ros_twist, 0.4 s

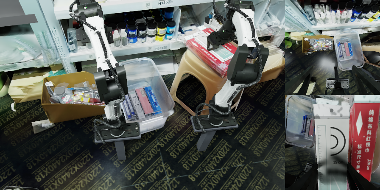R 270 -255 539, 27 14 -95, 43 -90 -1, 61. L 274 277 612, 48 2 -88, 2 -100 -1, 94. Camera -499 177 1250, 59 -7 -80, -12 -99 0

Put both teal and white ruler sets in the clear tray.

right_twist: {linear: {x: -0.002, y: 0.000, z: -0.052}, angular: {x: 0.00, y: 0.00, z: 0.00}}
right_gripper: {position: 0.054}
left_twist: {linear: {x: 0.000, y: 0.000, z: 0.000}, angular: {x: 0.00, y: 0.00, z: 0.00}}
left_gripper: {position: 0.094}
